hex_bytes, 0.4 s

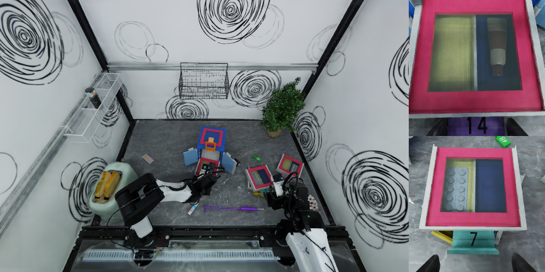R 333 806 307, -16 74 66, 97 0 23, 70. L 4 868 394, 16 77 61, 97 -1 -24, 56. Camera 888, 0 77 64, 100 -1 0

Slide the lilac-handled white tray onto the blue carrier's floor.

80080080080080080041588986C7F28287CF7AB908
